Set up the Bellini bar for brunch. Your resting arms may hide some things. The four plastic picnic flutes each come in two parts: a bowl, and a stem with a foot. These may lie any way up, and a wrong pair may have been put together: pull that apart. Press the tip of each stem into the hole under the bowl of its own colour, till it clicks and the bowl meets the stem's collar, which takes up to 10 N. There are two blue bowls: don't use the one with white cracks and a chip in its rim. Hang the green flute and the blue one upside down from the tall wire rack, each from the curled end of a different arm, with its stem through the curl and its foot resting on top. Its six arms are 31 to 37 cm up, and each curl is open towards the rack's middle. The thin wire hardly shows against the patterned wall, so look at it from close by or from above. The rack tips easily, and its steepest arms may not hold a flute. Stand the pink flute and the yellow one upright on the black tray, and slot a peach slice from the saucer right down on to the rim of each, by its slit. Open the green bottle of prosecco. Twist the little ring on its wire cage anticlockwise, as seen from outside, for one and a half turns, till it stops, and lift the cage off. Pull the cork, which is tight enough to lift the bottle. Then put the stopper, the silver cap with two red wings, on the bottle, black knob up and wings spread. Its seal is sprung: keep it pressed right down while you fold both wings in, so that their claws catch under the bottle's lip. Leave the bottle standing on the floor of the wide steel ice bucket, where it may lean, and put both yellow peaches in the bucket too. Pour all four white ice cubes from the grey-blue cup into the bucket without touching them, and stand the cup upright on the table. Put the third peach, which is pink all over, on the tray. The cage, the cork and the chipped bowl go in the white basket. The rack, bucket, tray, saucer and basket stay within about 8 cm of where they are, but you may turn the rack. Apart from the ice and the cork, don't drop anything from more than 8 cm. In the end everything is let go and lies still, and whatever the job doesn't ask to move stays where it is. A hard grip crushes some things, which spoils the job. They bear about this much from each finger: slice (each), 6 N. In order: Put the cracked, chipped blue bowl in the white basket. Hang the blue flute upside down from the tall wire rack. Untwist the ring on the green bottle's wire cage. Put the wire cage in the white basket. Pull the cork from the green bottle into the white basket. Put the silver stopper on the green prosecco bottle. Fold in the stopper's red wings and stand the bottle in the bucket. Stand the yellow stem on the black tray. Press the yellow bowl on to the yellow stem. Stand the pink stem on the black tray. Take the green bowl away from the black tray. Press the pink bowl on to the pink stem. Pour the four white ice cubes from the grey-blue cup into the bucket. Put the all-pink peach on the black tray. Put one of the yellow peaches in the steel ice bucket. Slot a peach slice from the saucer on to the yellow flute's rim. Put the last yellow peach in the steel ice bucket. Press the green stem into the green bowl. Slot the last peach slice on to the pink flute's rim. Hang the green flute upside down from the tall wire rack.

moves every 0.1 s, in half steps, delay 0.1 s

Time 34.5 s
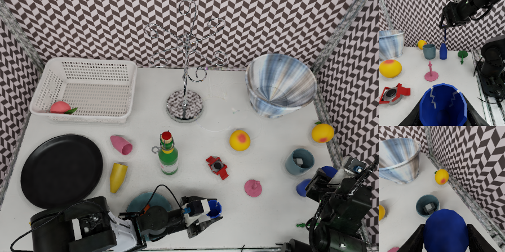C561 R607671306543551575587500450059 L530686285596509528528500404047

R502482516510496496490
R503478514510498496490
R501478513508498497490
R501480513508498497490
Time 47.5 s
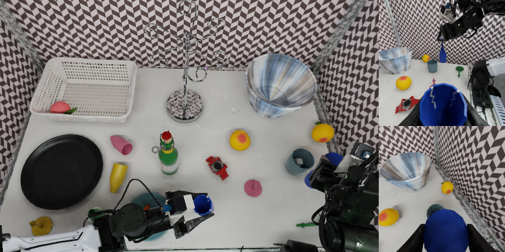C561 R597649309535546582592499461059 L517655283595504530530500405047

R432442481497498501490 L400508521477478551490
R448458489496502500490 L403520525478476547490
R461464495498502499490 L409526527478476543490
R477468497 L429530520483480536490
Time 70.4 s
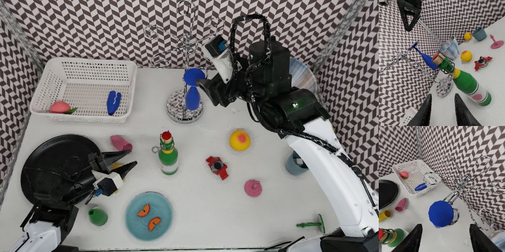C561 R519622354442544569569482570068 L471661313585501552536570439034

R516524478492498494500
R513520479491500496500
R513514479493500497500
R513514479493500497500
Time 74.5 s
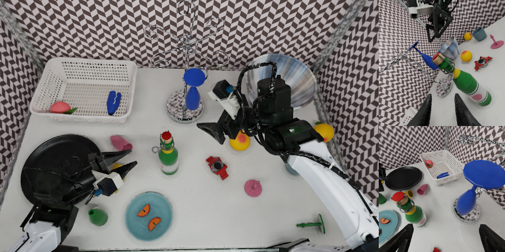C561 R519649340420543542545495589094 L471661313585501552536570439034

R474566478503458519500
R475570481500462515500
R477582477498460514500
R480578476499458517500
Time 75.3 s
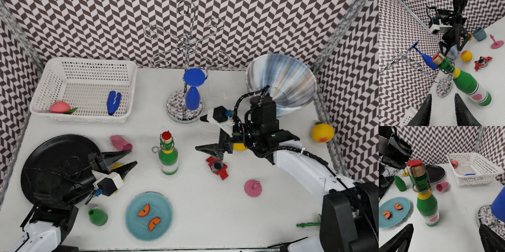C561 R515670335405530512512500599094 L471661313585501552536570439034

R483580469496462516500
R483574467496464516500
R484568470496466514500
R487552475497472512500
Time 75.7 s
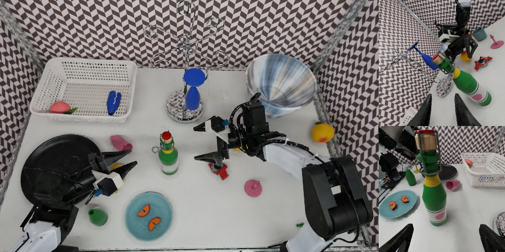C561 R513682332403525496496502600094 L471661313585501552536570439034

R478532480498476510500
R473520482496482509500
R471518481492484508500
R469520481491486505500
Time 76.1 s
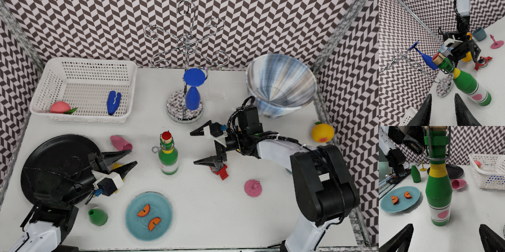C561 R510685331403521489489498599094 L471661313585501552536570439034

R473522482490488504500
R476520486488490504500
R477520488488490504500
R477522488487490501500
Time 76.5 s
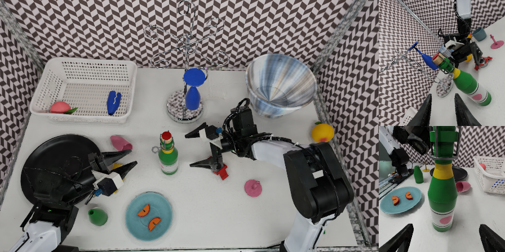C561 R507687329403519486485497599094 L471661313585501552536570439034

R481520488487492501500
R485516489487494501500
R489514489487496501500
R491516490487496499500
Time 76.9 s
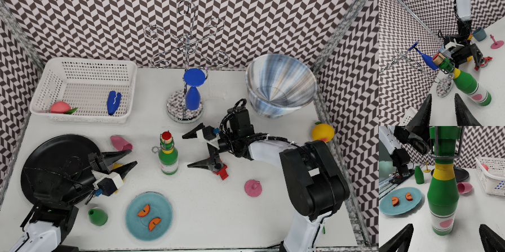C561 R506687330403518485484496599094 L471661313585501552536570439034

R493520486486494498500
R494520484486494498500
R494520484486494498500
R493520486486496498500
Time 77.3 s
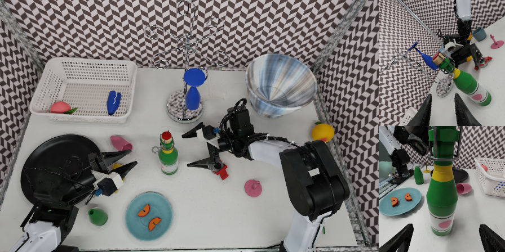C561 R506687330403518485484496599094 L471661313585501552536570439034

R493520486486496498500
R493520486486496498500
R495522485486494498500
R495522485484494498500
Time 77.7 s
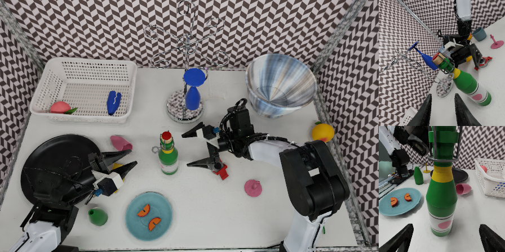C561 R506686330403518485484496599094 L471661313585501552536570439034

R495522485484494498500
R495522487486496498500
R495520487486496498500
R494520489486496498500
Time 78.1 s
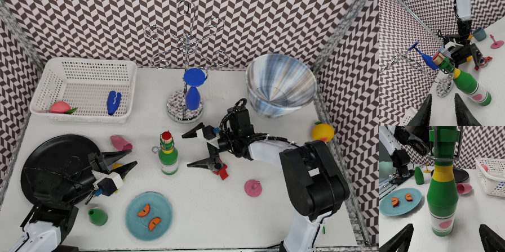C561 R506687330403518484483496599094 L471661313585501552536570439034

R495522487486496498500
R495522487486496498500
R476524486486496498500
R457526484484496498500
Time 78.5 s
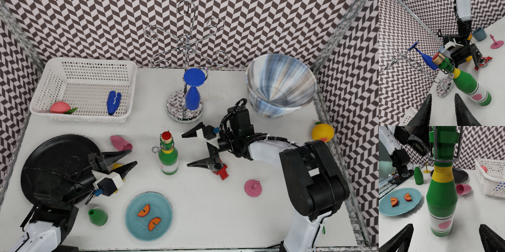C561 R505686330403517485484495599094 L471661313585501552536570439034

R444530483484496496500
R446534484484498496500
R463534491485502494500
R470534494485504494500
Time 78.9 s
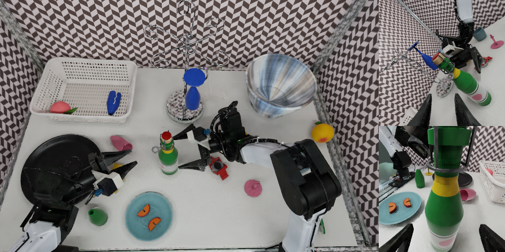C561 R497686328403516481480496598094 L471661313585501552536570439034

R472534495485504494500
R472536490485502494500
R478538491486502492500
R482536492486502492500
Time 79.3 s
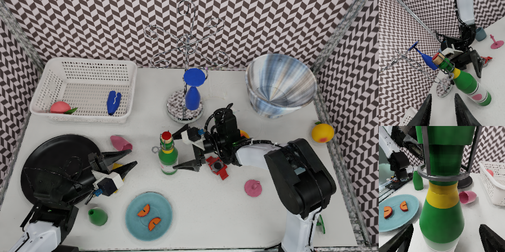C561 R494687327403516481481496598094 L471661313585501552536570439034

R482536492488502493500
R480536492488502493500
R476536490488502493500
R480534492488502493500
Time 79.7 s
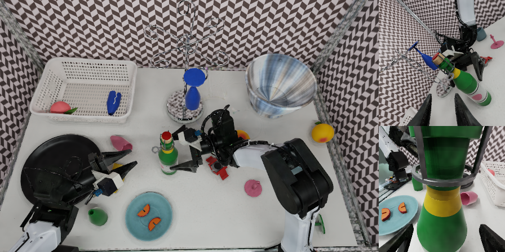C561 R492687327403516482481497598094 L471661313585501552536570439034

R485534494488502493500
R491534496488502493500
R493534497488502493460
R493532495488500493460
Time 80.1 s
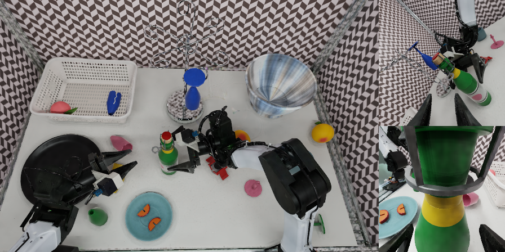C561 R491687327403516482481497598076 L471661313585501552536570439034

R493532495487500495460
R494532498488502493460
R494532498488502493460
R494532498488502493460
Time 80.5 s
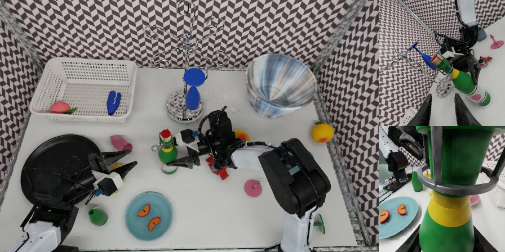C561 R491687326403516481481497598061 L471661313585501552536570439034

R494532498488502493490
R494532498488502493490
R494532498488502493490
R494532498488502493490
R494532498488502493490
R494532498488502493490
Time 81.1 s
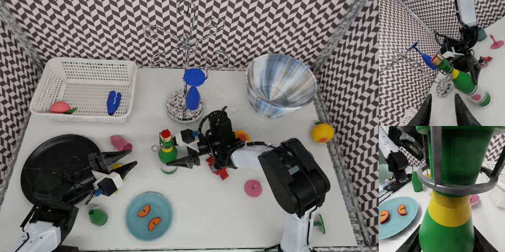C561 R490687326403515481480497598061 L471661313585501552536570439034

R497530497488502493490
R497530497489504491490
R497530497489504491490
R497530497489504491490
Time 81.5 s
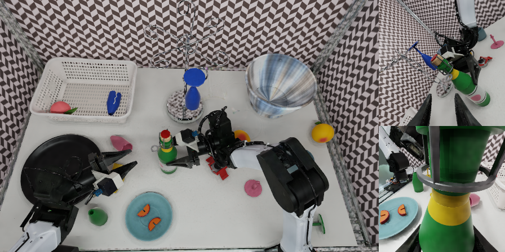C561 R490687326403515480480497598061 L471661313585501552536570439034

R497530497489504491490
R497530497489504491490
R497530497489504491490
R497530497489504491490
R497530497489504491490
R499528497490504492490
R499528497490504492490
R499528497490504492490
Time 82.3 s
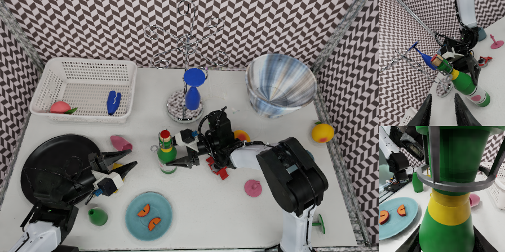C561 R490687326403514480480497598061 L471661313585501552536570439034

R499528497490504492490
R499528497490504492490
R499528497490504492490
R499528497490504492490
R499528497490504492490
R499528497490504492490
R499528497490504492490
R501524498492502492490
R501518498494502493490
R499506497497500497490
R499494497500498500490
R499490497501498503490
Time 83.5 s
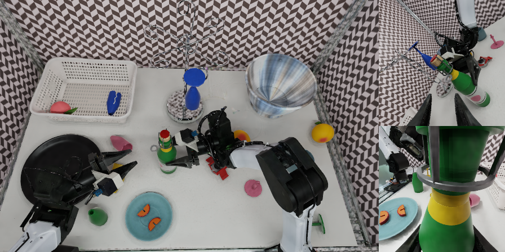C561 R490687326403514480480497598061 L471661313585501552536570439034

R499486497503498503490
R501494498502498501490
R501500498500500500490
R501502498
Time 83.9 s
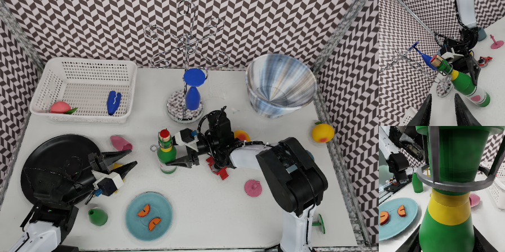C561 R490687326403514480480497598061 L471661313585501552536570439034

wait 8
L505504504514502508500
L511508509526502515500
L516510513538504522500
L518508514548504526500
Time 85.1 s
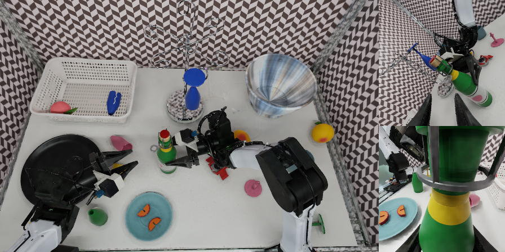C561 R490687326403514480480497598061 L473662314587502550531575442034

L516504518552502526500
L516496518558502526500
L516494520558502526500
L516492520560502527500
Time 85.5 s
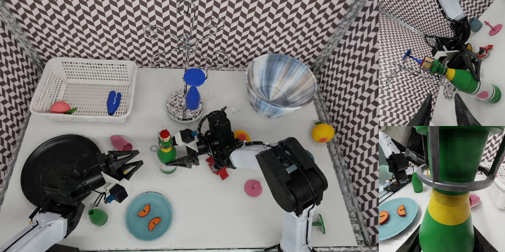C561 R490687326403514480480497598061 L476666315588503548520589458034

L517490522562502528500
L519490523562502528500
L522492524556500526500
L522492524551500523500
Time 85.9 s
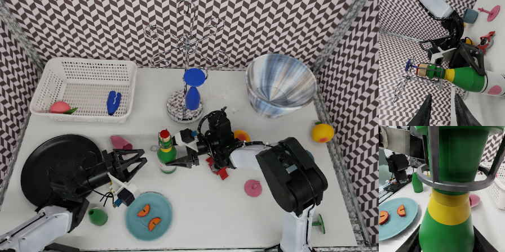C561 R490687326403514480480497598061 L479667317589503546507598481034

L524490525539498516500
L522490526528498510500
L519490523519498506500
L515488521514496504500
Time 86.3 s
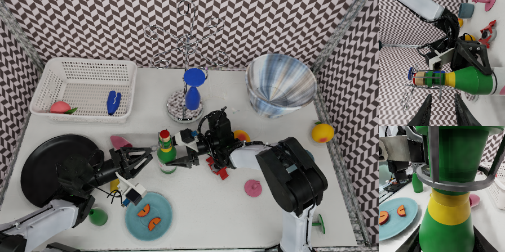C561 R490687326403514480480497598061 L483668319589503545500600494034

L516486520510496502500
L516488520508496501500
L515492521506496500500
L511494520506496500500
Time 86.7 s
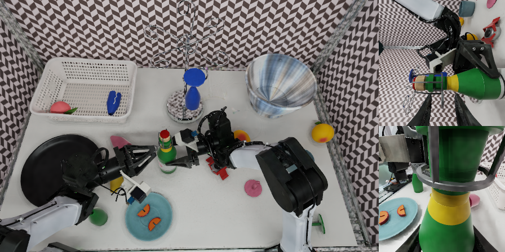C561 R490687326403514480480497598061 L485667320589502546500600496034

L508494516506498500500
L504492512506498500500
L502490512
L502490512
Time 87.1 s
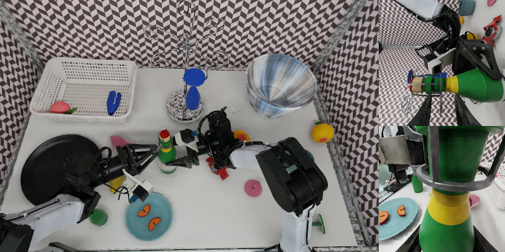C561 R490687326403514480480497598061 L486667321589502546499600497034

L502492512
L502492510
L502492510
L502492510
L502492510
L502492510
L502492510
L501494507
L500498504
hold
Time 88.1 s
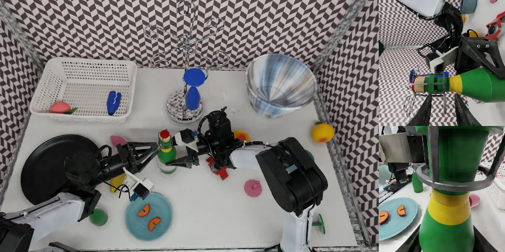C561 R490687326403514480480497598061 L486666322589501546499600499034

hold
L499504502
L497506503
L497504503500500500466
L497502501500500500466
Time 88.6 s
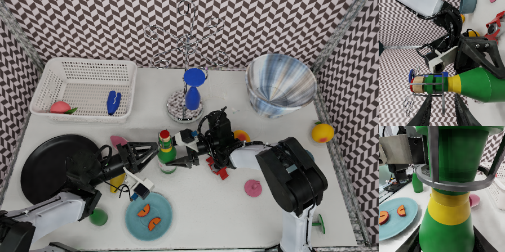C561 R490687326403514480480497598061 L486667322589501546499600498015

L498500499500500500486
L498504499
L496504498
L496504498
L496504498459500479498
L496504498418500457498
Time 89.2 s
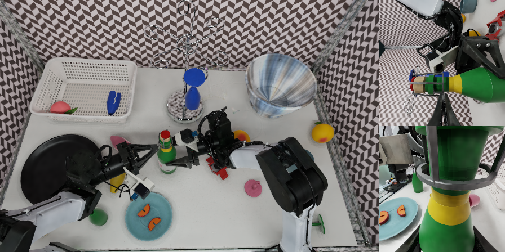C561 R490687326403514480480497598061 L486666323589501546501600497003

L496504498384500441498
L496504498366500431498
L496504498357500428498
L496506498352500423498
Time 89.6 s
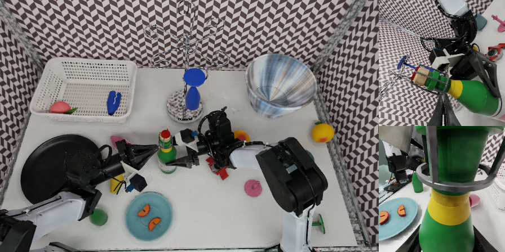C561 R490687326403514480480497598061 L486666323589501546527580446003

L496506498350500423498
L498506499348500422498
L498506499348502424498
L498508499348502424498
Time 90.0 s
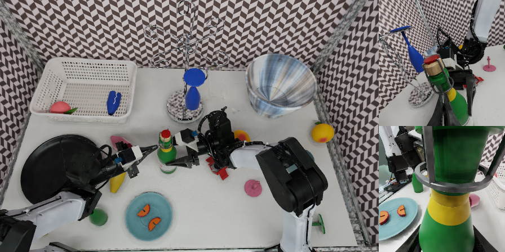C561 R490687326403514480480497598061 L486666323589501546546515412003

L499508497348502424498
L498508499348502424498
L498508499348502424498
L499508497348502424498
